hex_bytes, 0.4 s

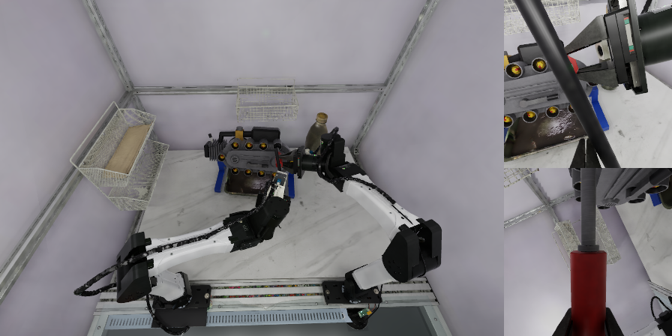R 97 553 495, -91 26 33, 9 90 -43, 24. L 88 573 389, 31 26 91, 94 6 -34, 0. Camera 881, 0 77 64, 100 0 0

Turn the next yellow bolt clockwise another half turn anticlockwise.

7CF8067F87F77CD7F8FFFA559C58E580B823807FFF
